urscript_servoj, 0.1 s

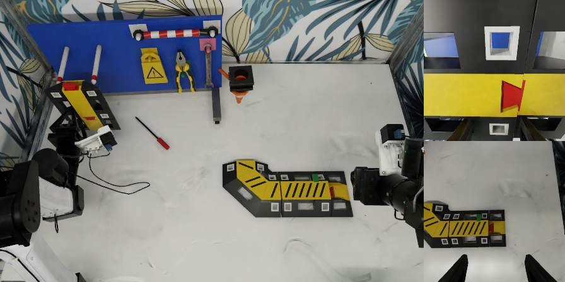R joints -4 53 57 -57 -1 -2, 248 -316 219, 58 -1 -82, -1 -100 0, 64. L joints 13 112 31 83 10 90, 451 379 145, 100 5 2, 2 0 -100, 48. Camera -10 -2 861, 48 2 -88, 1 -100 -2
servoj([-0.0638, 0.9266, 0.9907, -0.9984, -0.0205, -0.0419]) # right
rq_move(77) # right
servoj([0.2249, 1.9570, 0.5413, 1.4450, 0.1670, 1.5666]) # left
rq_move(122) # left

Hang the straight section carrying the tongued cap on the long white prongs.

rq_move(78) # right
servoj([0.2269, 1.9617, 0.5405, 1.4557, 0.1712, 1.5722]) # left
rq_move(155) # left
